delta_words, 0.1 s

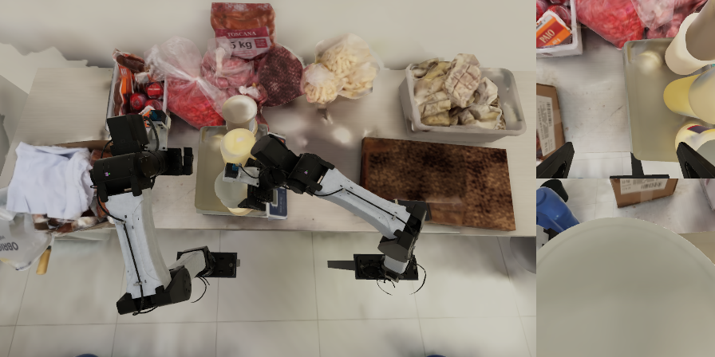R -76 709 192, -70 71 -9, 1 13 99, 93. L -257 635 263, 2 88 48, 100 1 -5, 95. Camera 954, -1 95 30, 100 1 0

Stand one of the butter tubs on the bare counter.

R up 6 tipleft 1 close 15
